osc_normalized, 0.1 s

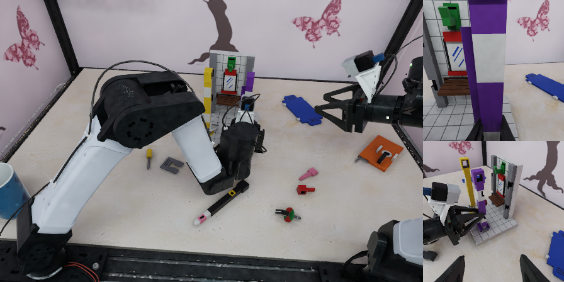R 318 -234 193, 52 79 -31, 84 -55 0, 58. L 379 -68 91, 99 -13 -1, -13 -99 0, 18. Camera -193 5 543, 72 2 -69, 5 -100 3

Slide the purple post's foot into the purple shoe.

[0.000, 0.000, 0.000, 0.000, 0.000, 0.000, -0.25, 0.000, 0.000, 0.000, 0.000, 0.000, 0.000, 0.63]
